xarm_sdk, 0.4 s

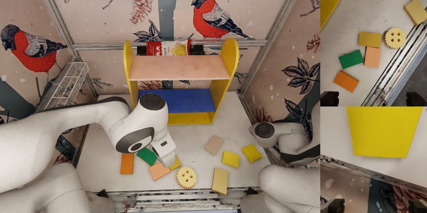R 300 -511 95, 18 -54 -82, 93 37 -4, 76. L 180 100 306, -3 2 -100, -83 -55 1, 78. Camera -88 73 894, 64 0 -77, -1 -100 -1
right.set_servo_cartesian([299.8, -511.3, 95.3, -177.2, 34.7, 113.5])
right.set_gripper_position(825)
left.set_servo_cartesian([180.1, 99.5, 305.9, 179.3, 2.0, -56.4])
left.set_gripper_position(849)

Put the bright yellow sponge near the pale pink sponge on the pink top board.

right.set_servo_cartesian([302.1, -510.3, 94.6, -170.3, 32.7, 121.5])
right.set_gripper_position(849)
